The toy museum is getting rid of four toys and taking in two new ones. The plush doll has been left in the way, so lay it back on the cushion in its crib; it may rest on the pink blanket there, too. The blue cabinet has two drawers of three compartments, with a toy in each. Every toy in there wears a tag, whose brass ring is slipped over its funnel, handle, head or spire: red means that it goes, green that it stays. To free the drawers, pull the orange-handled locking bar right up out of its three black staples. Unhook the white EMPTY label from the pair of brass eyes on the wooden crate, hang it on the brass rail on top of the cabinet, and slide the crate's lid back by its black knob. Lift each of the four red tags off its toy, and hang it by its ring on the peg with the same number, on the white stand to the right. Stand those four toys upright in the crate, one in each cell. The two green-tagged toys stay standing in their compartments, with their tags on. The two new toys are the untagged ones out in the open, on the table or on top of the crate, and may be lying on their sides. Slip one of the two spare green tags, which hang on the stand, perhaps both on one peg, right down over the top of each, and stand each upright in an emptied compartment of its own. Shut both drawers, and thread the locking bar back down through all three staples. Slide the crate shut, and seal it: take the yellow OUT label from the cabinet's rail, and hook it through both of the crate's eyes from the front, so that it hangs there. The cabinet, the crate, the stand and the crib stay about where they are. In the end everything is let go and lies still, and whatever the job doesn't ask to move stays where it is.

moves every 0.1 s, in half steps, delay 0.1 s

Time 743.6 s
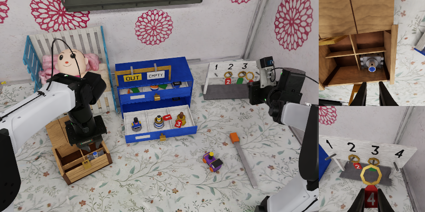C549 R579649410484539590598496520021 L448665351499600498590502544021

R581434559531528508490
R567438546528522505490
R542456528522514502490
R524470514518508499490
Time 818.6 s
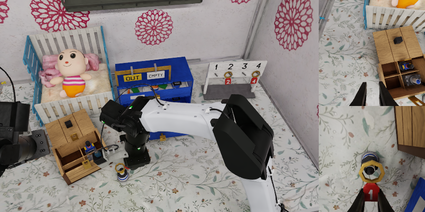C549 R477672341483598497467497594021 L412649345478579557593499537021

R524430514505514509490
R550442529506526511490
R569448545509538516490
R577454556513546519490
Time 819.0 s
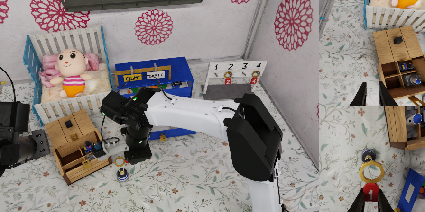C549 R480665342480598499473495596021 L412649345478579557593499537021

R572456564516548523490
R564456562520548526490
R561458566519550528490
R563460568519550528490
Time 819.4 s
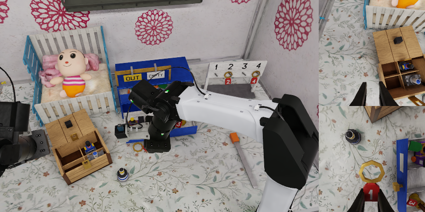C549 R494660351473595512500488599021 L412649345478579557593499537021

R562462572521550528490
R564464572522550526490
R565466570522550526490
R566466573522550526490
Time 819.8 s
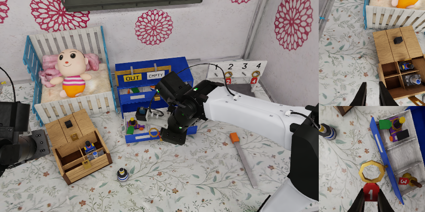C549 R505658360468591526527483595021 L412649345478579557593499537021

R545470555519536522490
R545470557519536522490
R550472560519538522490
R542474548517532519490
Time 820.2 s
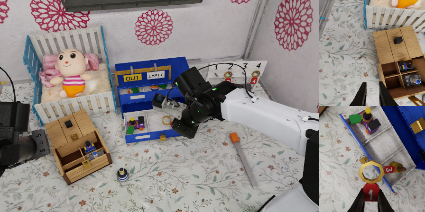C549 R513657368467587536546481587021 L412649345478579557593499537021

R551470556519536520490
R553468558520538522490
R544472548517532517490
R553470556519536520490
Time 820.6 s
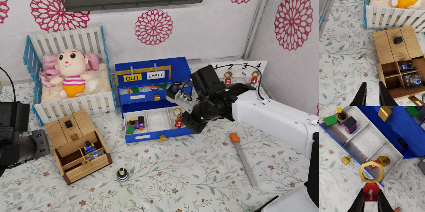C549 R522656374469583546562481576021 L412649345478579557593499537021

R554466562521538520490
R544468550519532518490
R550472560519536518490
R552478564519540518490
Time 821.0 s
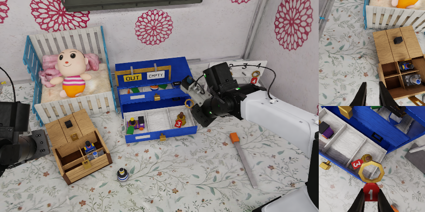C549 R528655380472580553573483566021 L412649345478579557593499537021

R543482554518532515490
R544470563520534516490
R538458570523534518490
R538456570524532516490
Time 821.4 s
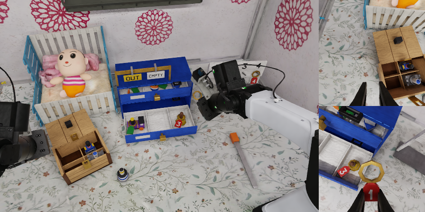C549 R535653388476575561585486551021 L412649345478579557593499537021

R545452581525538519490
R549446590527542521490
R541448580525536517490
R546446583527540519490
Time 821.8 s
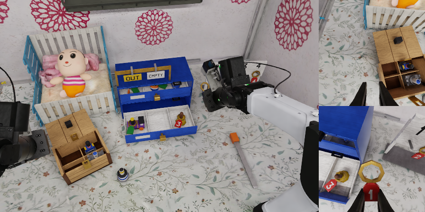C549 R540652396481571568592489537021 L412649345478579557593499537021

R548446586527544519490
R544448575525536517490
R543448579527538517490
R539446578527536517490
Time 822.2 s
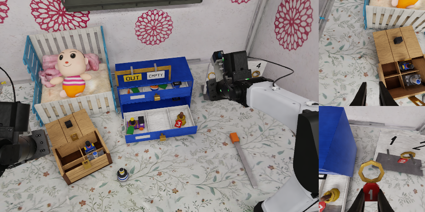C549 R546650405488566574598494520021 L412649345478579557593499537021

R534446573526532515490
R528468550521524510490
R524484527515516507490
R520498516511512504490
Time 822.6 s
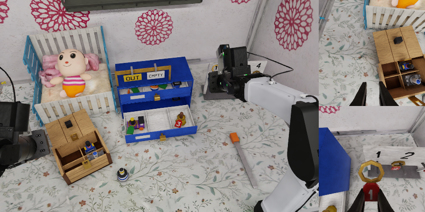C549 R548648412494562578600499509021 L412649345478579557593499537021

R518508511508508501490
R519514507506508499490
R519512509506508499490
R519508509508508499490
